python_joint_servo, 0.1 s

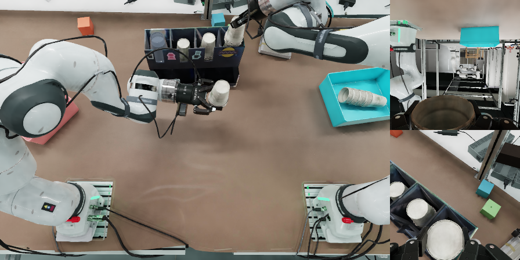R joints 15 17 20 -101 -3 150 -7, 637 -96 337, 39 35 -85, 66 -75 0, 51. L joints -16 25 -22 -126 -112 110 -24, 361 -38 236, -15 -99 0, 99 -15 0, 74. Camera -34 79 1033, 32 -2 -95, 0 -100 2
right.servo_j([0.263, 0.297, 0.344, -1.767, -0.051, 2.612, -0.127])
right.gripper.move(0.051)
left.servo_j([-0.283, 0.443, -0.382, -2.206, -1.958, 1.920, -0.422])
left.gripper.move(0.074)

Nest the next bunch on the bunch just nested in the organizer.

right.servo_j([0.274, 0.327, 0.334, -1.753, -0.074, 2.625, -0.113])
right.gripper.move(0.011)
left.gripper.move(0.034)
